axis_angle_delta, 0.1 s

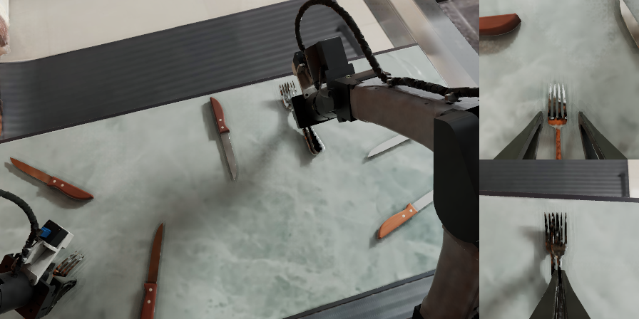R 484 -290 35, 48 1 -88, 4 -100 1, 7. L 288 257 23, 27 -34 -90, -75 -66 2, 52. Camera 91 -22 701, 43 -13 -89, -29 -96 0

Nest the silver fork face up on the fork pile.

right position: 0.3 0.5 0.0; rotation: 0.65 -0.52 0.55 1.6; gripper: 0.0
left position: 0.5 0.1 -0.1; rotation: 0.50 -0.54 0.68 2.1; gripper: 5.2
